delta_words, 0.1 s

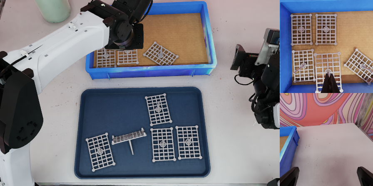R 319 622 416, 12 30 95, 99 2 -13, 96. L -58 605 442, 1 87 49, 100 0 -2, 3. Camera 725, -3 91 41, 100 3 0

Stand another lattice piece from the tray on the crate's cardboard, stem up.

R right 0 L left 1 down 16 away 5 tipaway 1 ccw 1 close 3
